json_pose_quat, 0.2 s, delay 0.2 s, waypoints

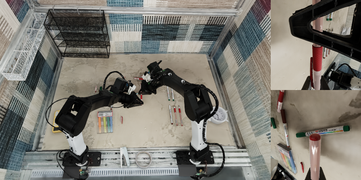R 368 -19 79, -2 59 -81, -1 -81 -59, 7. L 292 -15 88, 0 -83 -56, 2 -56 83, 12. Camera -142 30 980, 51 -2 -86, -2 -100 1
{"right": {"position": [0.368, -0.019, 0.079], "rotation": [0.310, -0.951, 0.003, 0.012], "gripper": 0.007}, "left": {"position": [0.292, -0.015, 0.088], "rotation": [0.467, 0.884, 0.008, -0.007], "gripper": 0.012}}

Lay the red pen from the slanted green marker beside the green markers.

{"right": {"position": [0.398, -0.017, 0.084], "rotation": [0.318, -0.947, 0.020, -0.037], "gripper": 0.000}, "left": {"position": [0.261, -0.015, 0.090], "rotation": [0.469, 0.881, -0.019, -0.054], "gripper": 0.000}}
